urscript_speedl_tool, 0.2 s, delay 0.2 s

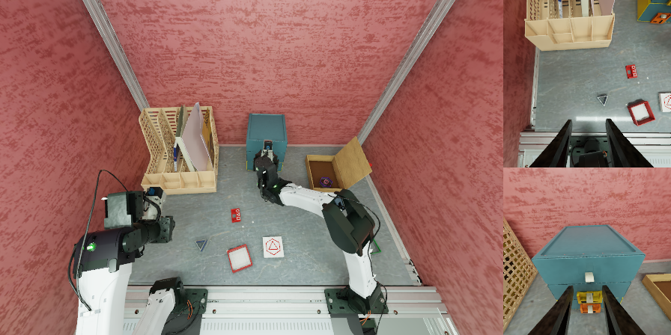R 68 603 565, 6 14 99, 100 2 -6, 39. L -262 565 224, 0 86 51, 100 0 1, 49. Camera 799, 1 78 63, 100 -1 0

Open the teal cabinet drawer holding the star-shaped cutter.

speedl(in_tool([-0.003, -0.001, -0.003, -0.01, -0.03, 0.00]), a=5) # right
rq_move(153) # right
speedl(in_tool([0.000, 0.000, 0.000, 0.00, 0.00, 0.00]), a=5) # left
rq_move(123) # left
